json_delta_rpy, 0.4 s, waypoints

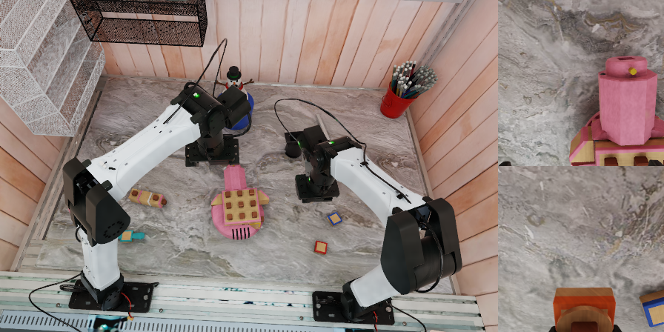R 262 -198 82, 3 2 -100, 13 -99 -1, 30. L 308 63 179, 15 2 -99, 10 -99 -1, 79. Camera -91 -30 853, 50 1 -86, 4 -100 2

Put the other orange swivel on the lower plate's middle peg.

{"right": {"position": {"x": -34.9, "y": 117.7, "z": 92.6}, "rotation": {"roll": -0.5, "pitch": 1.7, "yaw": 0.5}, "grip": 0.20}, "left": {"position": {"x": -31.9, "y": 152.1, "z": 3.6}, "rotation": {"roll": 0.1, "pitch": -2.7, "yaw": -14.2}}}
